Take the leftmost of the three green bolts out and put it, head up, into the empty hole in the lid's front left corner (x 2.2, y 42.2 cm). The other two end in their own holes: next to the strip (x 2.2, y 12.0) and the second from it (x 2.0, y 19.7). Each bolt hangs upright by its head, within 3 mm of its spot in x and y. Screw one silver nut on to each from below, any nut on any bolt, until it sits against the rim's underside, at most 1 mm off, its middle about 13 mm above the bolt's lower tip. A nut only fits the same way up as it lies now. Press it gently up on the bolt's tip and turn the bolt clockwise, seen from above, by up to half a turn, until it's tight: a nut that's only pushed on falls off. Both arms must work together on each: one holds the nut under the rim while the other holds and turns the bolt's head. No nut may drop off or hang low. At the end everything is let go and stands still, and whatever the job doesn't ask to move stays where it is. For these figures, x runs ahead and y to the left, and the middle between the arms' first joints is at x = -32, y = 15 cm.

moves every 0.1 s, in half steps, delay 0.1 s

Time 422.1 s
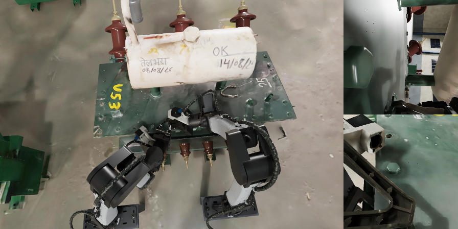C568 R491701322410543507510505599016 L491696323528519594507402518077

R501504513492556497490 L503482500507500493500
R501502513492558497490 L501482501506500492500
R502500511493558498490 L500482503506498492500
R502500511494558497490 L501484501507498493500
R502500511496556498490 L501484501507500493500
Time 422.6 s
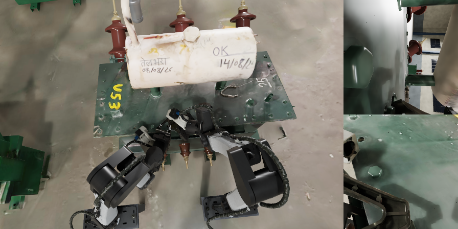C568 R492701323419547534541506591016 L491696323528519594507402518077

R505498512497556500490 L500484503506498492500
R504498510499542501490 L500484503506500492500
R504496510499526501490 L501484501506500492500
R504496507500514503490 L501484501507498493500
R503494506501510501490 L503486500507500493500
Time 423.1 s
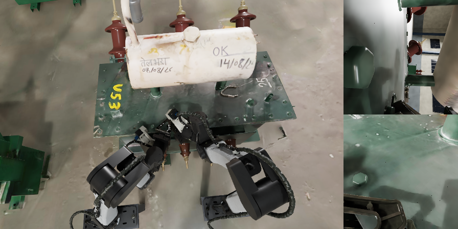C568 R492701323429549551561507579016 L491696323528519594506402518077

R500500500500500500490 L500486500507500493500
L501486501507500493500
L499486501507500493500
L500486500507500493500
L500488500507500493500
L501488499507500493500
L500488500507500493500
L500488500507500493500
L500488500507500493500
L500490500507500493500
L500490500507500493500
L500490500507500493500
R500500500500502500514 L500490500507500493500
R501500501500502500514 L500490500507500493500
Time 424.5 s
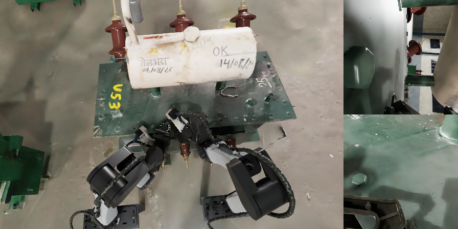C568 R492701323430549551562508578017 L491696323528519594506402518077

R501498501500502500512 L500488500507500493500
R497496503 L503490500507500496500
R497496503 L503488500507500496500
R497496503 L503488500507500496500
R497488506501492504509 L501488501507500496500
